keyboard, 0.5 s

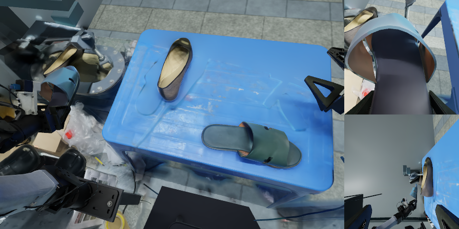R 260 390 257, -68 1 74, 0 100 -2, 91. L -425 520 267, 16 65 74, 99 -9 -14, 72. Camera 708, -12 91 40, 99 13 0

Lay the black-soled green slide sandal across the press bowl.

L> a45 f73 w37 i3 e4 l1 x41
